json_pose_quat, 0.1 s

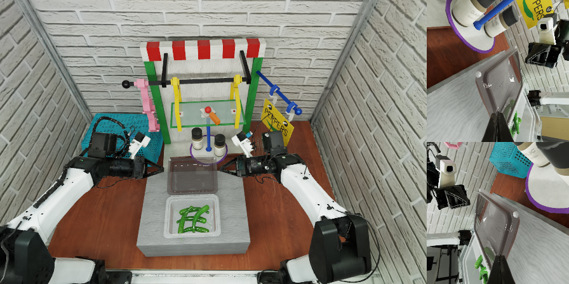R 304 -96 236, 13 90 -40, 42 -42 -80, 0. L 296 117 241, 20 -88 -42, -39 -47 79, 0. Camera -115 -57 903, 62 0 -78, 0 -100 1
{"right": {"position": [0.304, -0.096, 0.236], "rotation": [0.517, -0.825, -0.147, -0.174], "gripper": 0.000}, "left": {"position": [0.296, 0.117, 0.241], "rotation": [0.501, 0.835, -0.119, 0.194], "gripper": 0.000}}

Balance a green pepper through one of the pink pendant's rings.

{"right": {"position": [0.307, -0.102, 0.237], "rotation": [0.503, -0.821, -0.171, -0.210]}, "left": {"position": [0.293, 0.125, 0.235], "rotation": [0.487, 0.836, -0.134, 0.213]}}
